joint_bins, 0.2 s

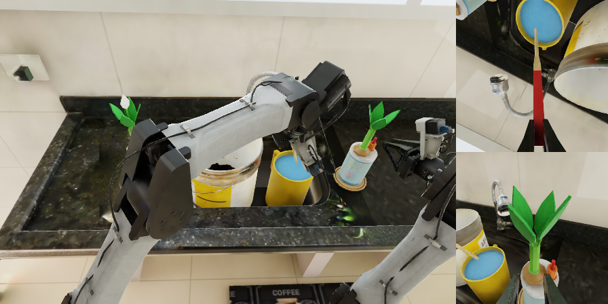R joints -52 109 58 20 -73 -29, 383 -455 215, 91 40 -15, 40 -92 -1, 27. L joints -54 128 128 -55 -27 111, 382 -180 267, 67 -16 -73, -23 89 -40, 10. Camera -120 6 702, 70 -6 -71, -4 -100 4

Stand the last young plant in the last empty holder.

128 128 128 128 128 128 74 128 132 115 144 127 132 0
